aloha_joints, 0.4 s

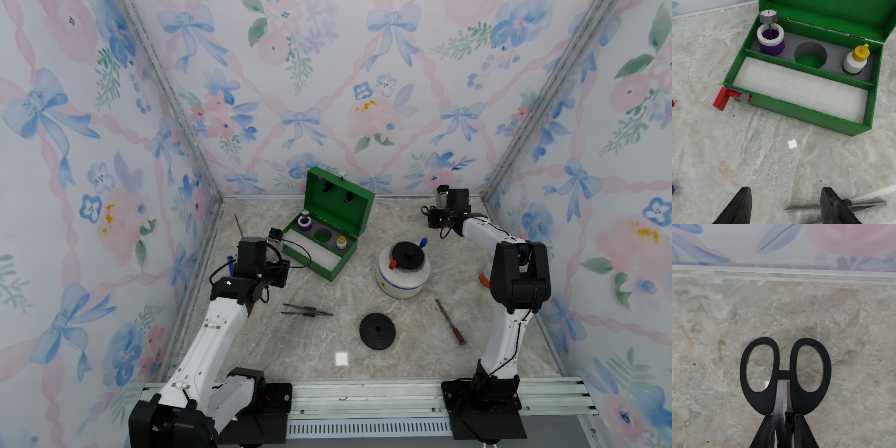R joints 1 122 89 -13 -2 -1, 565 -285 99, 69 5 -72, 6 -100 -1, 14. L joints -9 62 49 -33 5 6, 311 245 195, 67 -20 -71, -28 -96 1, 46. Camera -94 95 902, 61 -2 -79, -1 -100 1
[-0.149, 1.077, 0.854, -0.572, 0.091, 0.104, 0.50, 0.018, 2.123, 1.554, -0.234, -0.037, -0.016, 0.15]

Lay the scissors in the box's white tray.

[-0.125, 1.050, 0.856, -0.643, 0.074, 0.081, 0.49, 0.177, 1.851, 1.578, -0.623, -0.132, -0.007, 0.00]
